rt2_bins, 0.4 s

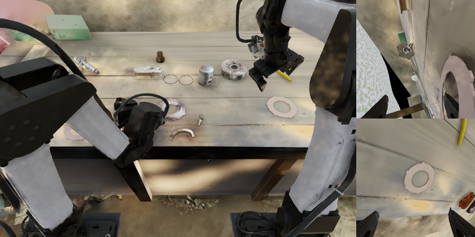R 414 -304 134, 13 -36 -93, 36 -85 38, 91. L 345 181 68, 83 48 -26, -33 6 -94, 72. Camera -84 -2 559, 63 0 -78, 0 -100 0

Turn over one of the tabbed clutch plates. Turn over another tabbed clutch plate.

0 128 128 128 128 128 128 0 124 125 111 106 166 126 56
